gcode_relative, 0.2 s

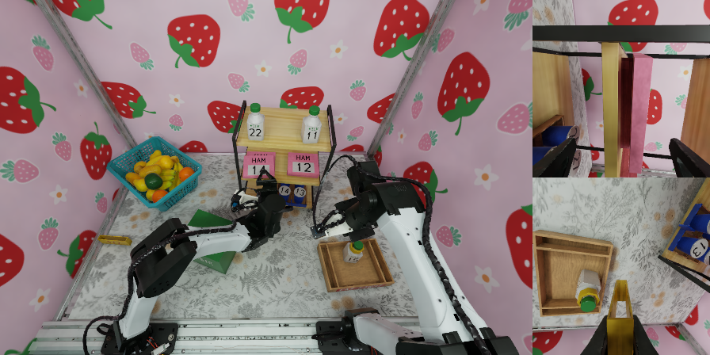R 240 -272 215, 26 9 -96, 91 30 27, 17. L 429 -54 184, 99 10 -9, 9 0 100, 84. Camera -52 -59 791, 63 0 -77, -1 -100 0

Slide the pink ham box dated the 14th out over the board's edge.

T1 G91 G1 X0.0 Y0.0 Z0.0 A0.0 B0.0 C0.0 S0.0
T2 G91 G1 X-2.8 Y-3.0 Z0.0 A0.3 B-0.5 C-0.1 S63.9
